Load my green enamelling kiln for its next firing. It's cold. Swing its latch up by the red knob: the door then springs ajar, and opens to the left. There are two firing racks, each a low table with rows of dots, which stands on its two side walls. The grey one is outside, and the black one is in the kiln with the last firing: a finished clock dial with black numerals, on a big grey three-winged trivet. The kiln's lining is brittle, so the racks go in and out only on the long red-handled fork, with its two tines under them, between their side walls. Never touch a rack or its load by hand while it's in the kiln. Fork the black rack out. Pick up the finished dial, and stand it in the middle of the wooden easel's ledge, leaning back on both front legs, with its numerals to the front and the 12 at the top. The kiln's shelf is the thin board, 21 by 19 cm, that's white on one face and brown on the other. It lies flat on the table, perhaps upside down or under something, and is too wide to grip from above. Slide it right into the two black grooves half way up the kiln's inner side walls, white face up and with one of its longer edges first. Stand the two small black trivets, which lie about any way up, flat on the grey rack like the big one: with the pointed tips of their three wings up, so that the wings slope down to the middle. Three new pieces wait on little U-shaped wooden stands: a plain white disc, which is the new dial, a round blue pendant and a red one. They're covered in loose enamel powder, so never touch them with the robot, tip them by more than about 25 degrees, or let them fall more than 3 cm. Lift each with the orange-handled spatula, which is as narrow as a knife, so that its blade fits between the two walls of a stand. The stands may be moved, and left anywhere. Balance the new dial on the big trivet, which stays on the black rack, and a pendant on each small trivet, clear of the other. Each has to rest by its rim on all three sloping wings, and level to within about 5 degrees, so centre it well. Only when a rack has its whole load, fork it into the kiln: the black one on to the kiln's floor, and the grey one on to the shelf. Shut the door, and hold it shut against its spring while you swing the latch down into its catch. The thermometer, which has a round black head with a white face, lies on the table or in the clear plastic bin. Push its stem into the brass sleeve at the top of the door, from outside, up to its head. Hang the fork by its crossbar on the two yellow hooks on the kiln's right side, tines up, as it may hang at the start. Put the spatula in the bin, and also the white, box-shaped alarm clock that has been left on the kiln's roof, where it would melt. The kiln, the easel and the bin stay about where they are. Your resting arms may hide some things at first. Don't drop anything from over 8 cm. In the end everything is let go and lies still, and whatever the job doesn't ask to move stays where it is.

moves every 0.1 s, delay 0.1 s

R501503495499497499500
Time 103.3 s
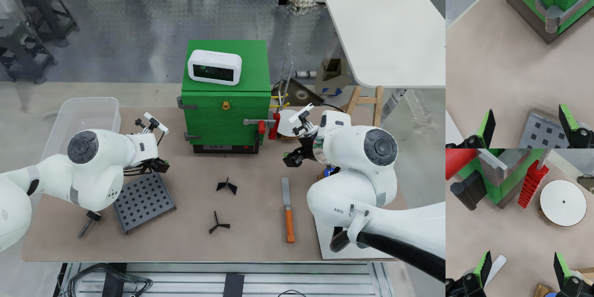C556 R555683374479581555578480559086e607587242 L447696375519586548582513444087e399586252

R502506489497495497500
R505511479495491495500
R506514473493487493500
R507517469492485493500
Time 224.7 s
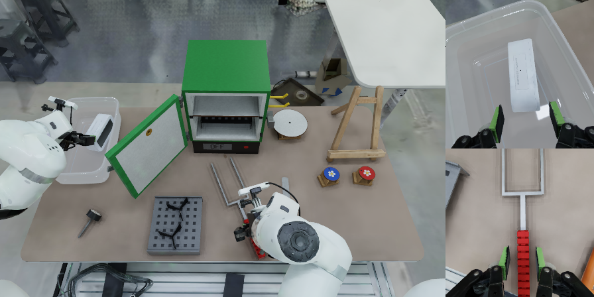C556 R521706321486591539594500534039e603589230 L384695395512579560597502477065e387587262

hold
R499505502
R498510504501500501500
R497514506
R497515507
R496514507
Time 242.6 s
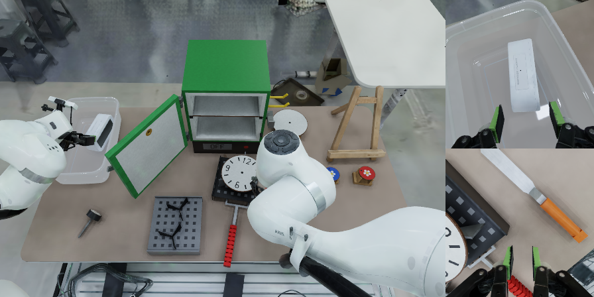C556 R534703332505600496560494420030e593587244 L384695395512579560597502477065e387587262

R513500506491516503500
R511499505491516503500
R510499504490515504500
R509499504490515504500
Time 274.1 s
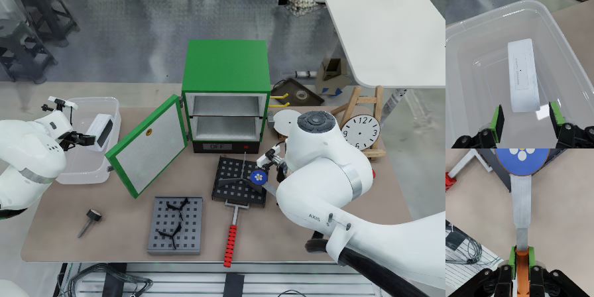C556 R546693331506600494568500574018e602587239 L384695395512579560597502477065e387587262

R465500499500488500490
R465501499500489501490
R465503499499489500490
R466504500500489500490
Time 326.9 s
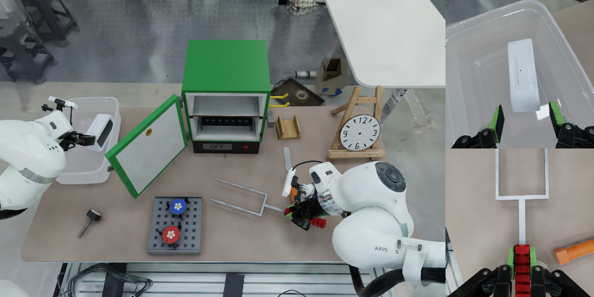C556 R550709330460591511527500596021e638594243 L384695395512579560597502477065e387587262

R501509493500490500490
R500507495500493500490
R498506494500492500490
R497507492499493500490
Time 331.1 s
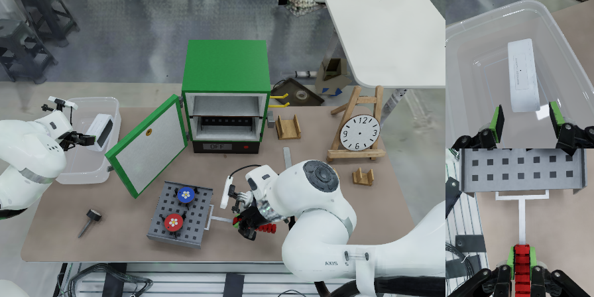C556 R512695319460591510525501597021e626589256 L384695395512579560597502477065e387587262

R510474492501516499490
R509475494501515499490
R507476495501515500490
R507477495500515500490
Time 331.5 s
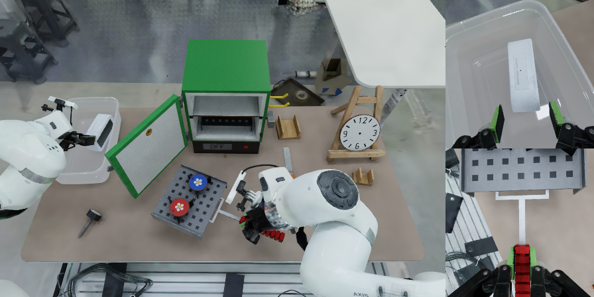C556 R516685316464591519546500589021e633591243 L384695395512579560597502477065e387587262

R504477497500515500490
R502478498501516500490
R501479499501516500490
R501480499501515500490
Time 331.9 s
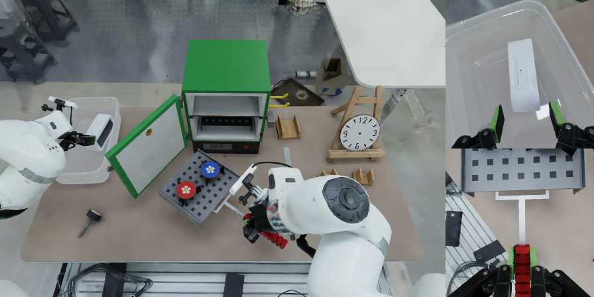C556 R517677315468591527566501575021e634593235 L384695395512579560597502477065e387587262

R499480501500515499490
R498481502501516499490
R495483503501516499490
R494484504501515500490
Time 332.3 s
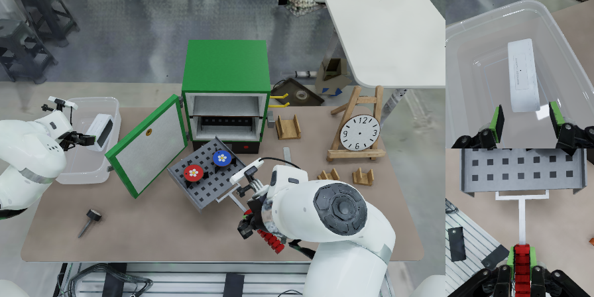C556 R516669315476591533581500558021e631593230 L384695395512579560597502477065e387587262

R493485506500515500490
R492485507500515500490
R490486507501515499490
R489487507501516499490
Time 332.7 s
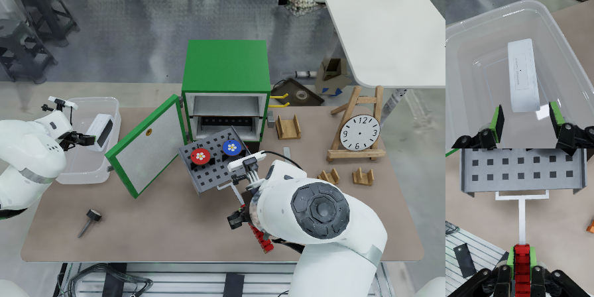C556 R513664317484591538592501539021e624592229 L384695395512579560597502477065e387587262

R487489509501516499490
R486490511500515500490
R484491512500514500490
R486493510501512499490
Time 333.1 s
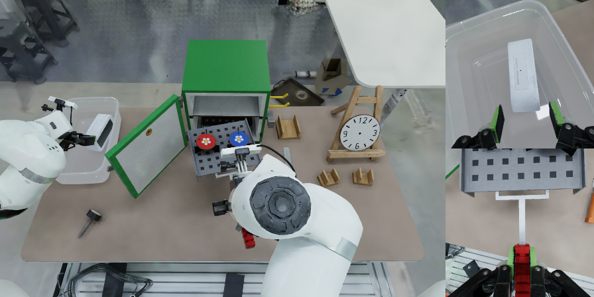C556 R508661321493591540599501517021e615589231 L384695395512579560597502477065e387587262

R488494508501509499490
R491496507501507500490
R493496507500506500490
R494497506500505500490
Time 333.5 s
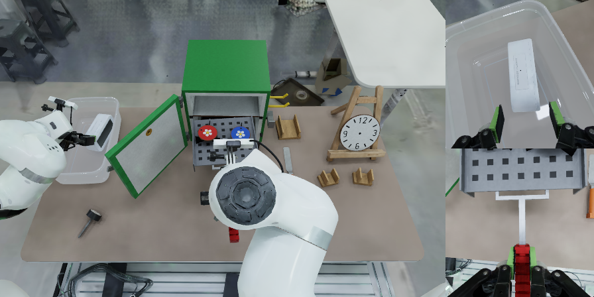C556 R504659323498591541600500505021e608588235 L384695395512579560597502477065e387587262

R493497505500504500490
R496497504501503500490
R496497504501503499490
R495497504501504499490
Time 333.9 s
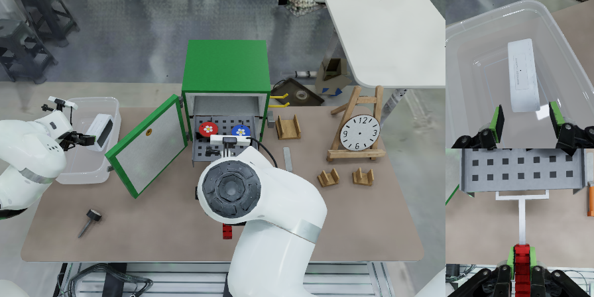C556 R502659325500591541600500500021e606587237 L384695395512579560597502477065e387587262

R496497504
R498498502
R501498501
R501498501
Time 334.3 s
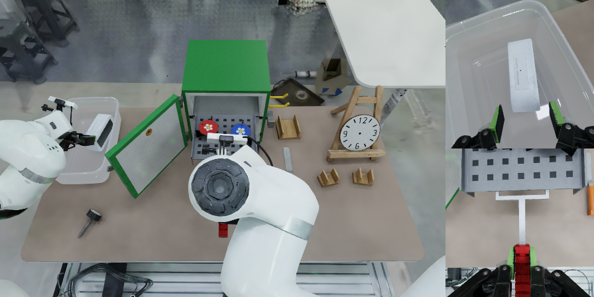C556 R501658325501591541600500497021e604587238 L384695395512579560597502477065e387587262

hold
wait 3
R500500507
R500500513
R499500520
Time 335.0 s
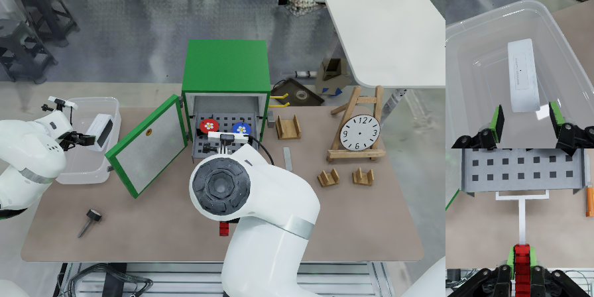C556 R502658328502591542600499497021e603587239 L384695395512579560597502477065e387587262

R498500523500500501490
R499499530
R500500535
R499500523
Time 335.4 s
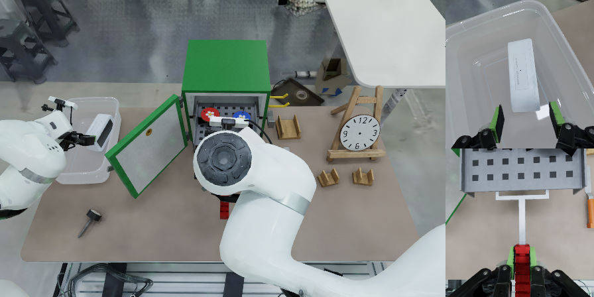C556 R502658340501591542600500497021e601586244 L384695395512579560597502477065e387587262

R498500521
R499499525
R500499523
R498502526
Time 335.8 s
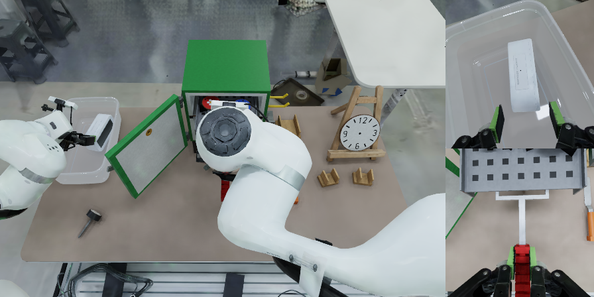C556 R502658350501591542600500497021e597586250 L384695395512579560597502477065e387587262

R497500526
R499499523
R500501526
R498500526
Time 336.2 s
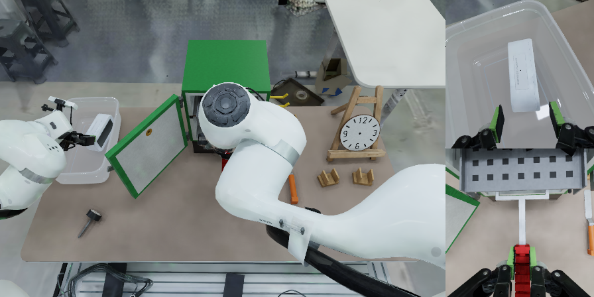C556 R502659359501591542600500497021e594587257 L384695395512579560597502477065e387587262

R499498522
R499501523
R498501522
R498499524
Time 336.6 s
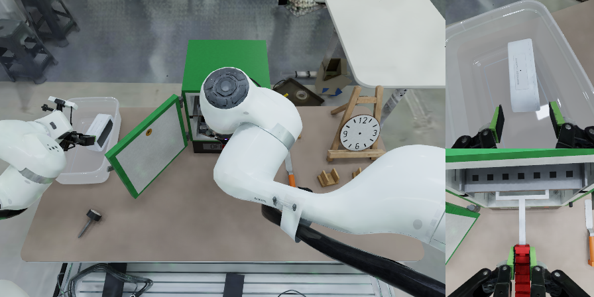C556 R502658369501591542600500497021e592588262 L384695395512579560597502477065e387587262

R499501522
R498503510
R499503506
R500506504
